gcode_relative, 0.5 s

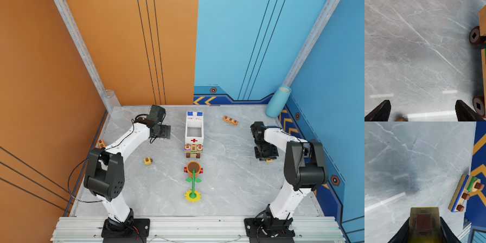R 302 -391 53, -4 -51 -86, -14 -85 51, 31. L 413 184 136, 51 -4 -86, -7 -100 1, 85. Camera -135 58 871, 65 1 -76, 0 -100 -1

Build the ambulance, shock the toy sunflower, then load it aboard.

T1 G91 G1 X10.8 Y-0.3 Z0.7 A-3.4 B-18.2 C-8.2 S0.0
T2 G91 G1 X0.0 Y0.0 Z0.0 A0.0 B0.0 C0.0 S84.3
